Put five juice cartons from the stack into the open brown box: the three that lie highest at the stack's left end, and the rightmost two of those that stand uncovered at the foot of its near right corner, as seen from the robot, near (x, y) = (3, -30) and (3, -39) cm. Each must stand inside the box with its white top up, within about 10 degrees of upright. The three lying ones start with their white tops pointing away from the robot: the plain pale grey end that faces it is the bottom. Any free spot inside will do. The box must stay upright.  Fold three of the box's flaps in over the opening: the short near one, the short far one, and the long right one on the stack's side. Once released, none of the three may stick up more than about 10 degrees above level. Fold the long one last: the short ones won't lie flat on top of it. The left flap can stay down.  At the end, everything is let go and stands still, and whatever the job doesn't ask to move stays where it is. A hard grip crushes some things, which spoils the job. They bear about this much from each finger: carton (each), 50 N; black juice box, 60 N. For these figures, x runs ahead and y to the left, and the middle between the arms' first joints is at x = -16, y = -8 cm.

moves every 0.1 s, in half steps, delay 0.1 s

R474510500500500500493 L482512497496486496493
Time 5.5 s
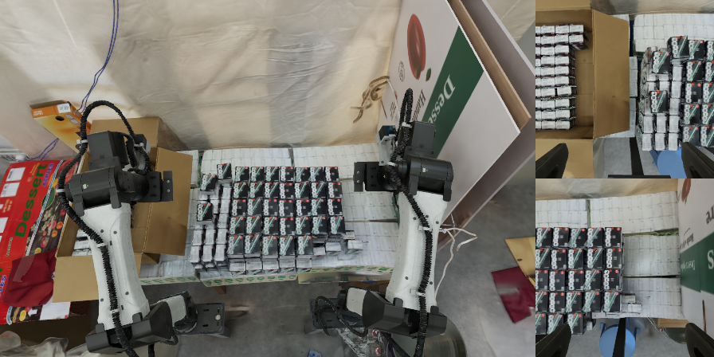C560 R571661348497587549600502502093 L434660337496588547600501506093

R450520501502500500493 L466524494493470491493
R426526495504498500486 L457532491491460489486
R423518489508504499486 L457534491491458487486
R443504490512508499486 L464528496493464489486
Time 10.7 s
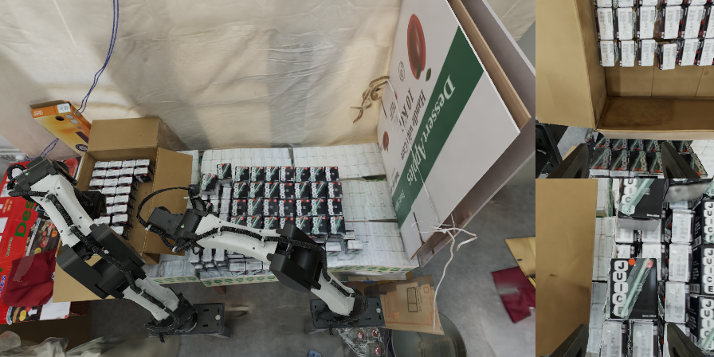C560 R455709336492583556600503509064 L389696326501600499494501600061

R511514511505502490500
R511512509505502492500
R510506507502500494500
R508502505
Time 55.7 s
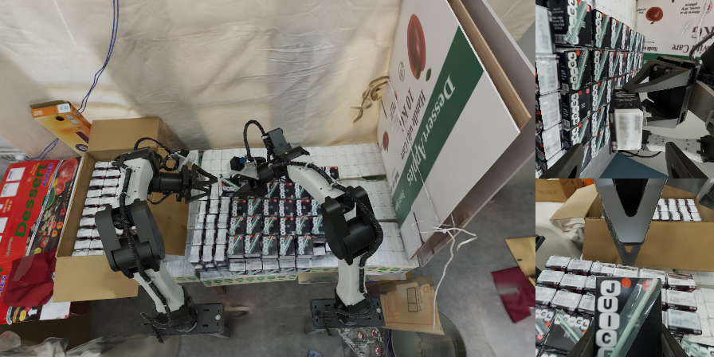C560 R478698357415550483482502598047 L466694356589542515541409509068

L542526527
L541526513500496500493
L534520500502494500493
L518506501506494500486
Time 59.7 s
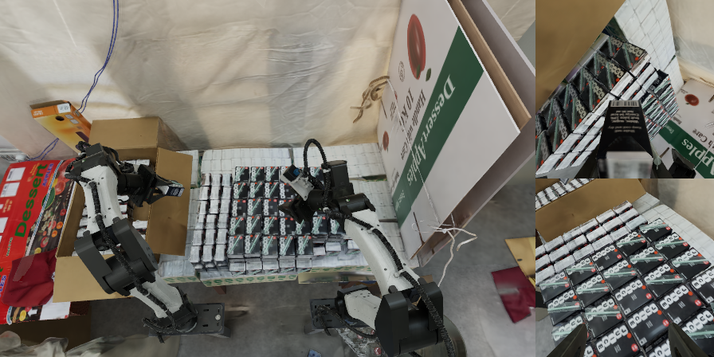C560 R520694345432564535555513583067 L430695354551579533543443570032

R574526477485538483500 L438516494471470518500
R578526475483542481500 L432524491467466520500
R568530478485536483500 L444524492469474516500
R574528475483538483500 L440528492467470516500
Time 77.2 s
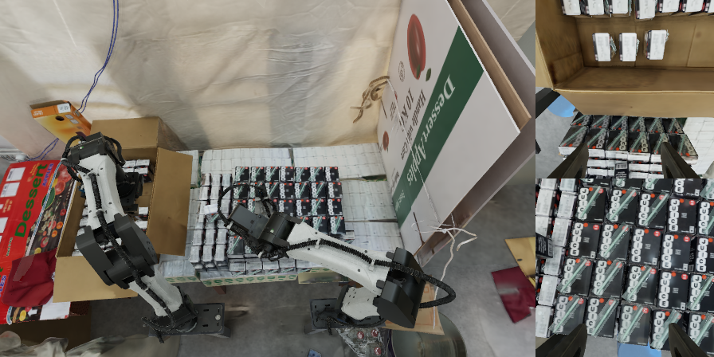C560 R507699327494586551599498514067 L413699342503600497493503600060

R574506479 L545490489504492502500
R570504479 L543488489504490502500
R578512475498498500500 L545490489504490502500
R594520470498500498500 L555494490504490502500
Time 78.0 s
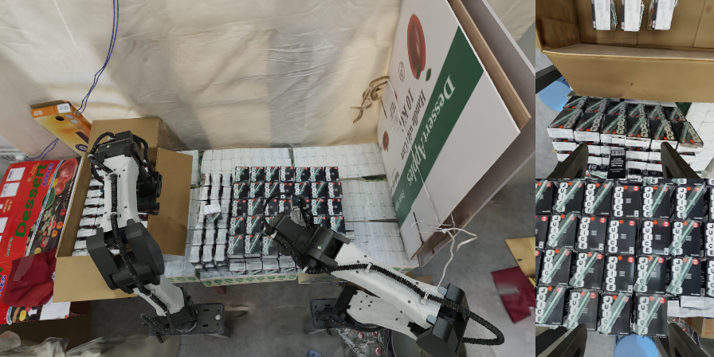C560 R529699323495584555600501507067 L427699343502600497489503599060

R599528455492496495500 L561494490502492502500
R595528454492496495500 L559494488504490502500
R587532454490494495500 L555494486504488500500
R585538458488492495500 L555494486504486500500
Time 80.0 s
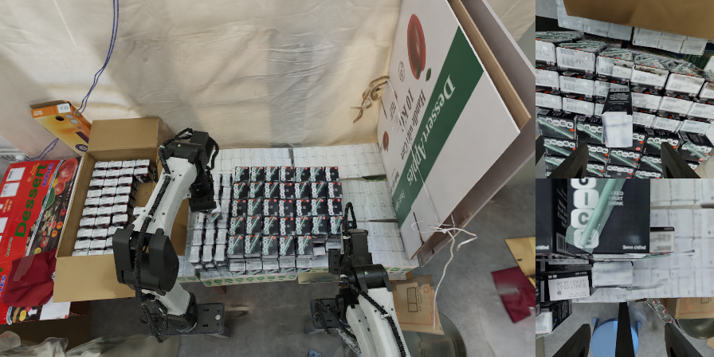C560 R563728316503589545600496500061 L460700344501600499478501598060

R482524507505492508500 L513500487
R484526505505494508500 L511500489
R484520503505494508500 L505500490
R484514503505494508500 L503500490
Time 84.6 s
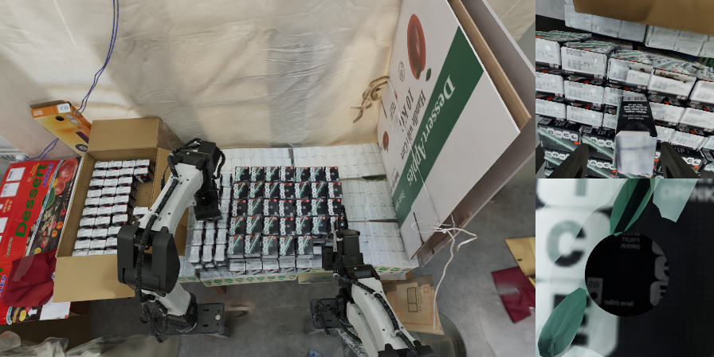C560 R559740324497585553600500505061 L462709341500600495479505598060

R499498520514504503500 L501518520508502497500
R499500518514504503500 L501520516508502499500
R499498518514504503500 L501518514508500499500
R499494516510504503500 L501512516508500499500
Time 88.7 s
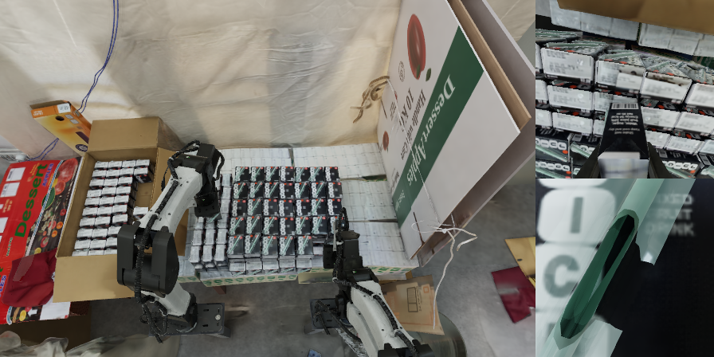C560 R559740326498581558600501503047 L461709343500600499479501598032

R503504456470498498500 L453446507500504500500
R503502454470500498500 L439468510498506502500
R503502454472500498500 L435488512496508502500
R507496458476502498500 L435500512494512504500
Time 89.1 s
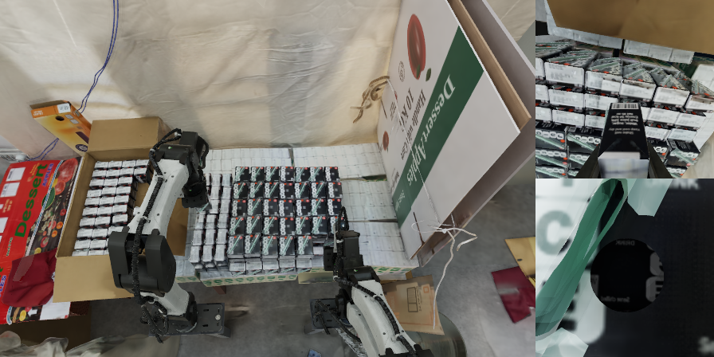C560 R560740322498586551600500503047 L452700347501600504478496597032

R513492461480504499500 L437510514492512503500
R518484467484506501500 L437510516494512504500
R522476475486508501500 L435508518494512504500
R523466484492508499500 L433506518496512504500
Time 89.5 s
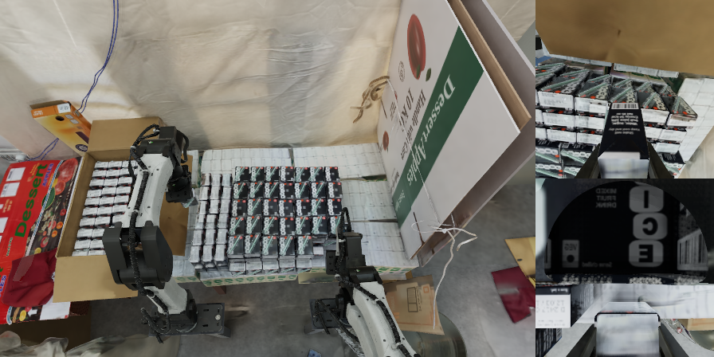C560 R563739317501590544600500497046 L439701351500600504480496598032

R522454493500506500500 L433508520496512504500
R524450496502508500500 L435508518496512504500
R524446498504508500500 L435510518496512504500
R518440499 L435510518496512504500
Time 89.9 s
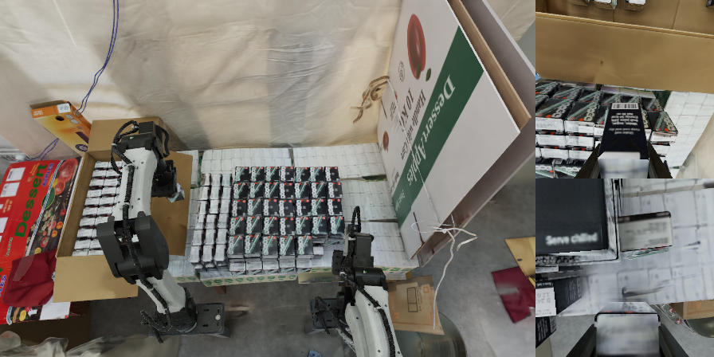C560 R567734317505589546600500490047 L429701355499600505483495598032

R514440497502502500500 L435510518496510504500
R508434497504498500500 L435510520496510504500
R504432496506496500500 L435510518496510504500
R504426494506496500500 L435510518496510504500
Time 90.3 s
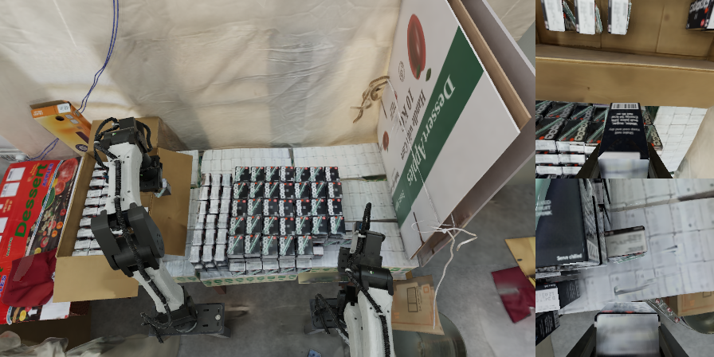C560 R570725317507588548599500487047 L417700359498600507485493599032

R503420492504494500500 L435510518496510502500
R488412501504492500500 L443512514496510502500
R475406508504490502500 L451512513496510502500
R467406514504490502500 L459514509494510502500
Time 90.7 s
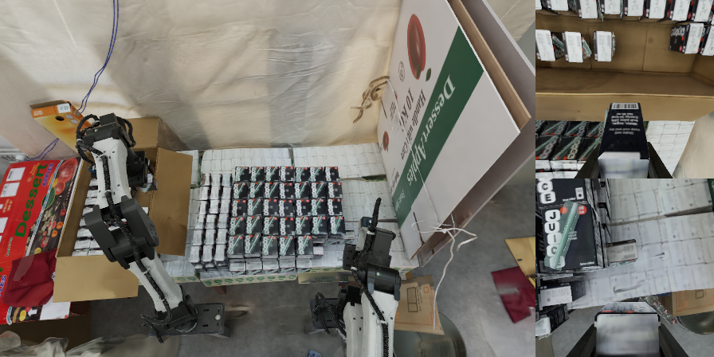C560 R569714318505586551600500491046 L408700362497600509488491599032

R477434509 L474512506494508500500
R468448506500502500500 L473514508494506500500
R454454505498502500500 L469516508494506500500
R439446510500502500500 L463516512496504500500
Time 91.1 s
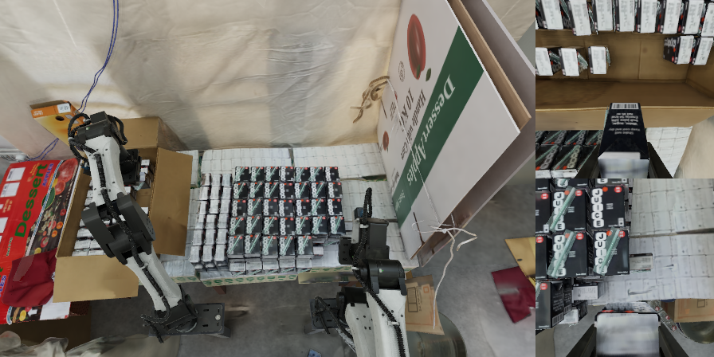C560 R561706319499586551600501501046 L403700364496600509491491599032

R459448513504512498500 L469518508496504500500
R461458517506516498500 L473526508494504498500
R456464521506516498500 L475532514492504497500
R440462526506512498500 L471540518492504497500
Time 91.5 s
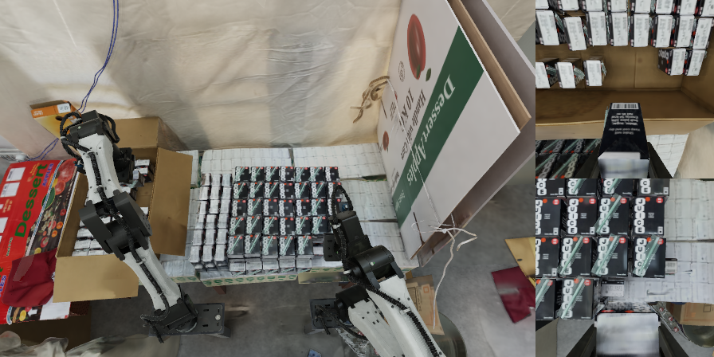C560 R548701320496587549600501506046 L396702367496600509492491599032

R454464527508514499500 L477538512492504497500
R450466531512514501500 L486544505492504495500
R444470534514512501500 L492546505492502495500
R425466539516508503500 L493552508492502495500
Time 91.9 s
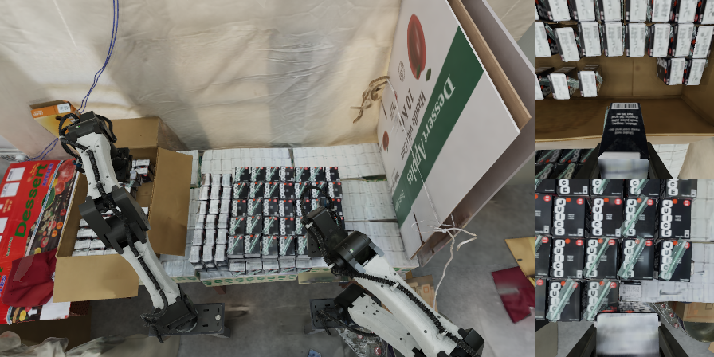C560 R538701322497588548600499507047 L394707368497600506493494600032

R437464542518508505500 L493550510494502496500
R433468542518508505500 L495554510494502498500
R429468541518506505500 L495556510
R413466542518502507500 L497564508496500498500
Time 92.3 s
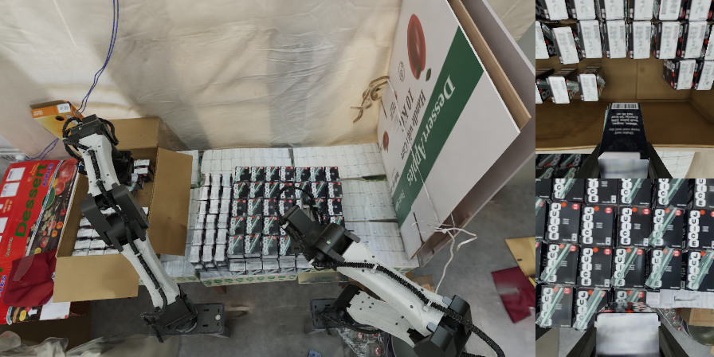C560 R529701325498588548600498508047 L393711368498600504493496600032

R427468541518504507500 L500562506494500496500
R427470539516502507500 L499562508
R423470537516502505500 L499566508496500498500
R409472538516500505500 L502572504494500496500
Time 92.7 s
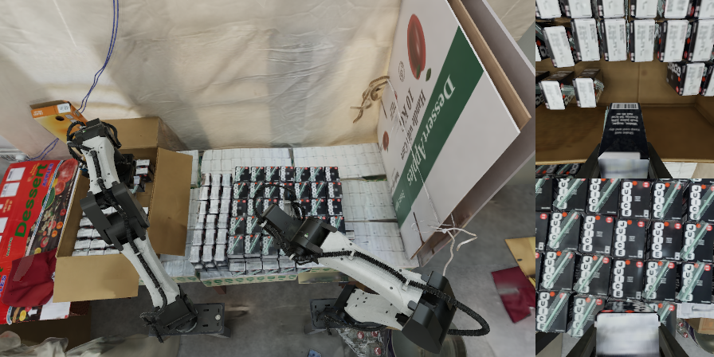C560 R517700328495587550599499511047 L394716368499600502493498600032

R426474533516500505500 L502562506494500496500
R425474535516500505500 L502562506
R421472537516500503500 L502562504
R407474538514498503500 L504566502496500498500
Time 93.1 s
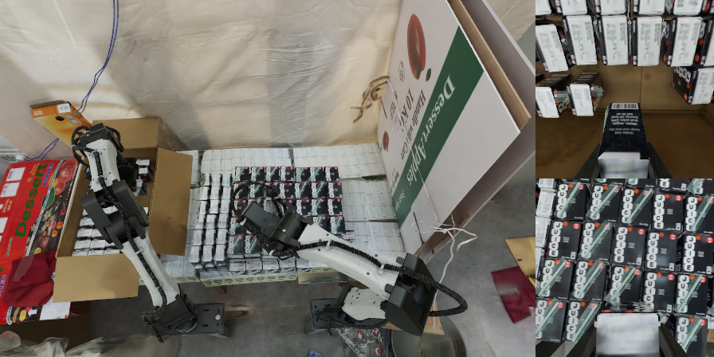C560 R503700331493586551599499515047 L393723368500600501493499600032

R430476531514500503500 L504558502
R434478532514500503500 L502556502
R428476531514500503500 L502556502
R409476536514498503500 L504560500496500498500
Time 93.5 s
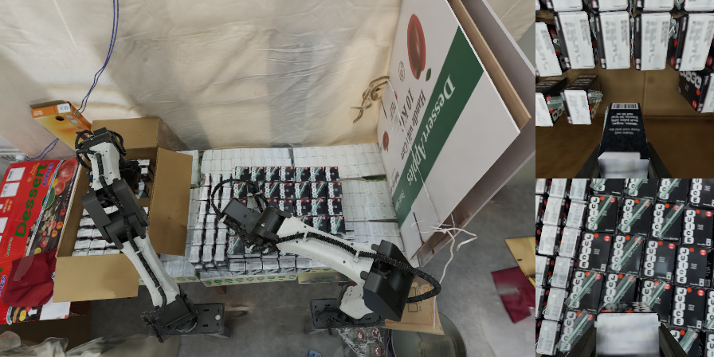C560 R492700334491585552598500518047 L393727368500600500493500600032

R430480529512500503500 L504554500
R432482530512500503500 L504554500
R430482531512498501500 L504554498
R412484534512496501500 L504556496
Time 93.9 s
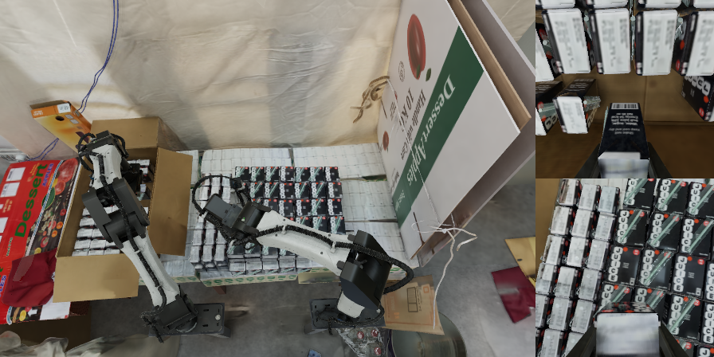C560 R480699338488584553598501520047 L394730368501600500493500600032

R432488528512498499500 L504552496
R440500526510498499500 L504550498
R444506526510500499500 L504550498
R440510530510500499500 L504552496
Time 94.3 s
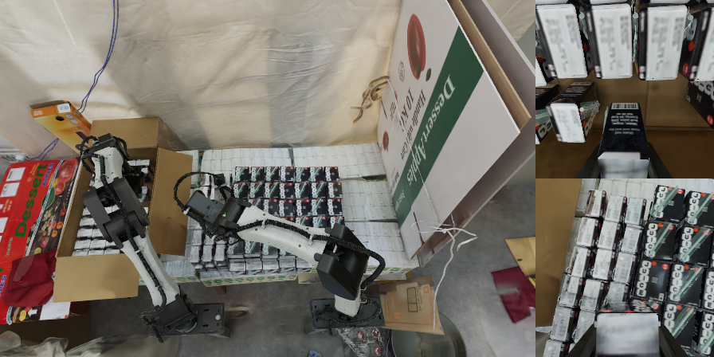C560 R471701340487584553598501522047 L394733368500600500493500600032

R442510528510500499500 L506550494
R452504523512500499500 L504548494
R467502520512500501500 L504546494
R475504516512502501500 L504544494
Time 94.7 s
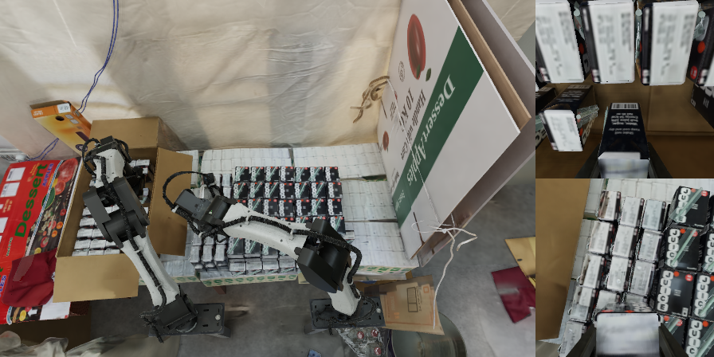C560 R466705342487584553597501523047 L394735368500600501493500600032

R481506517510502499500 L506544494
R483512515510502499500 L507544492
R483514515510502499500 L507544492
R485512513510502499500 L507542492
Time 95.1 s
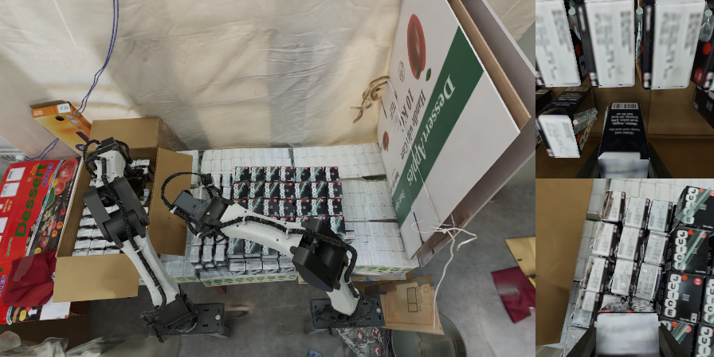C560 R464706343486583554597502523047 L394737368500600501493499600032

R487516513508502497500 L507542492
R491518511508502495500 L506540494
R493516510508502495500 L507538492494500498500
R495508508508502497500 L506534494
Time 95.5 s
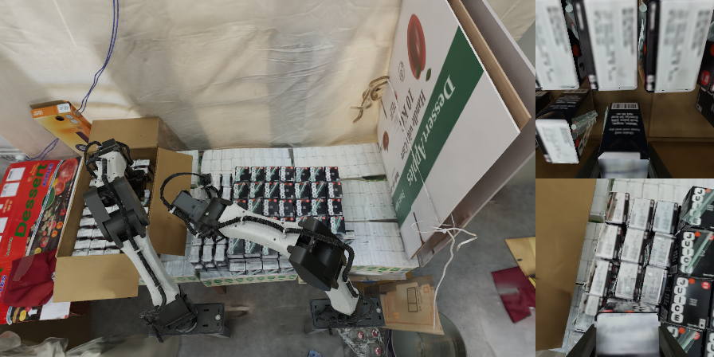C560 R463708343486583554597502523047 L394738368500600501493499600032

R495506508508502497500 L507534492
R497506508508502495500 L506532494
R500506506508502495500 L504530494
R500506506506502494500 L504528494
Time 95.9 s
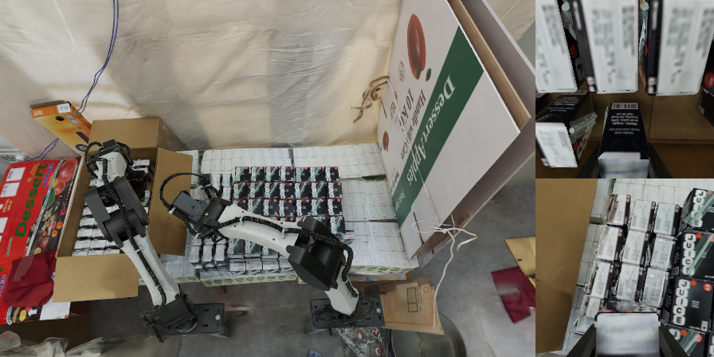C560 R463708344486582556597501522047 L394741367501600499493501600032

R500504506 L504518494
R500500504 L502506498
hold
hold
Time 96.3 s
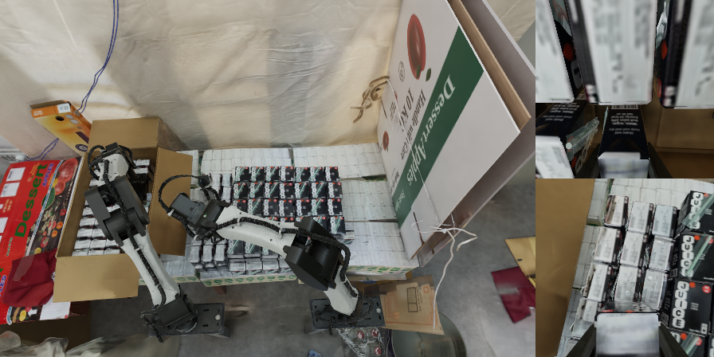C560 R463709344488581557598499522047 L394743367502600498493502600032

hold
hold
R498498502500500500522 L500502502
R498498500500500500522 L498508502
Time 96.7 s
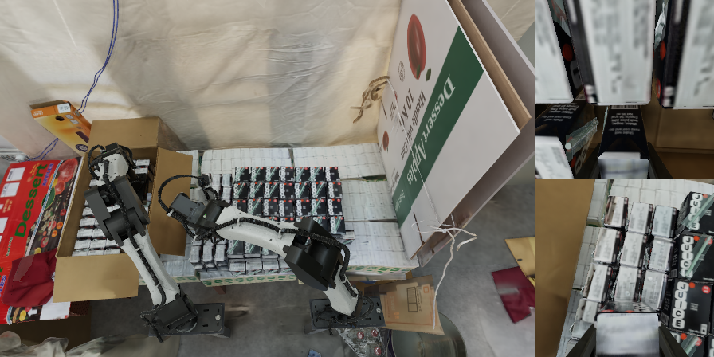C560 R462708344488581558598499522060 L394743367502600498493502600032

R502500498498498500514 L498508502500500500514
R506504496 L500506498500500500511
R516482477 L502506494500500500506
R525460460 L505506492
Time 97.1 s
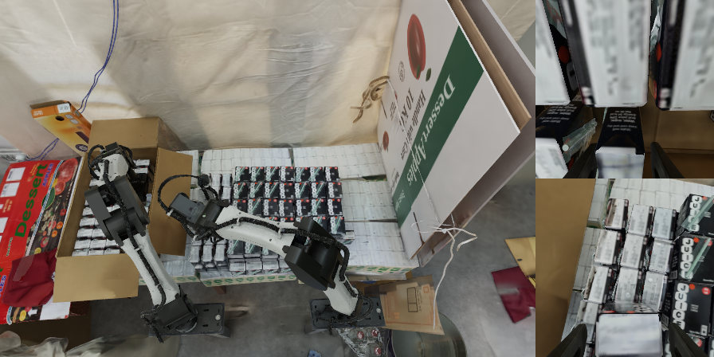C560 R462708344488580558598499522067 L394743367501600499493501600043

R527454456 L505504492
R557434450498502502500 L505466490
R587420452498508502500 L507432486
R611432461498512500500 L507402486
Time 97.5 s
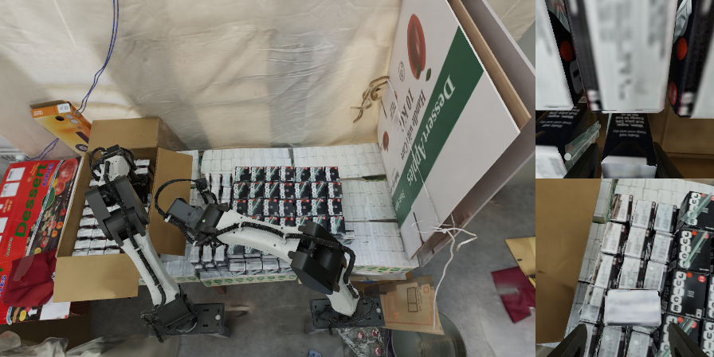C560 R467700338486580558597501522067 L395744365502600497493503600043

R616450468498512498500 L507376486
R618474474496512496500 L505360490
R589492482494508496500 L503386492
R589494488496508496500 L509392487500500500519
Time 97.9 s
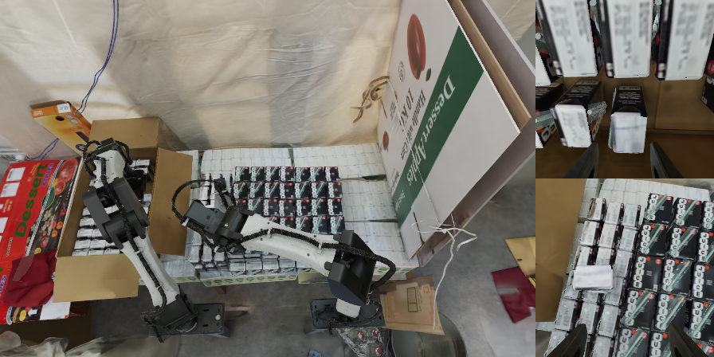C560 R478695334488580558598500520067 L395731366501600499493501600043

R598492497496510498500 L515394483498500498519
R617492496496512498500 L517382485498498498510
R590486496498510500500 L515398487
R588490496496506500500 L534412476
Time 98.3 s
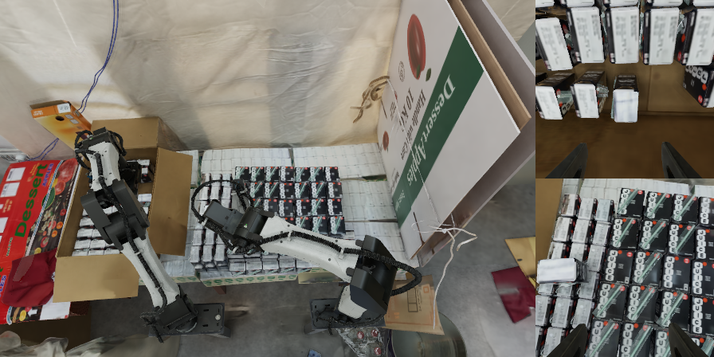C560 R491693334491580559599501514067 L395720366501600499493501600061

R594498496494506498500 L554422466498496498500
R612506498494506496500 L571414465500494500500
R587500494494504498500 L558424472
R581500489494500500500 L560432466502492500500
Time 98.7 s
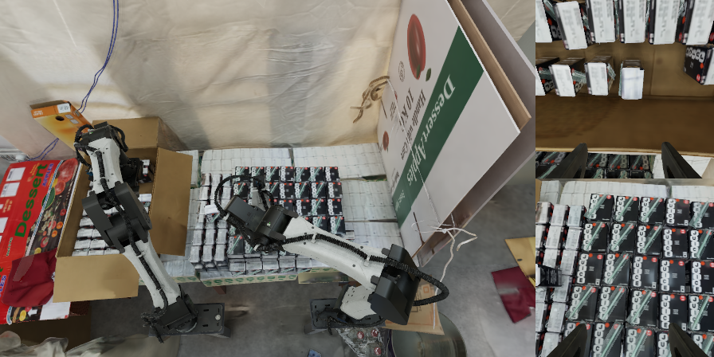C560 R504692336494579561600500509067 L402712364501600499492501600061

R585506490492500497500 L567444456498490498500
R603512489490502497500 L578446447498490498500
R579506487492500499500 L563446462502492500500
R573506485492498499500 L565444462502492500500
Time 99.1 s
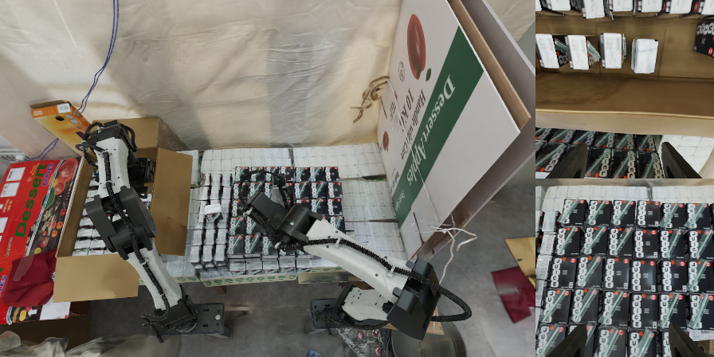C560 R515691338497579561600501504067 L411708360502600498491503600061

R573512485490496497500 L567446456502490500500
R587514486488498497500 L580446447500490500500
R563512482490496497500 L563452456500492500500
R536512478490492499500 L563452458502490500500
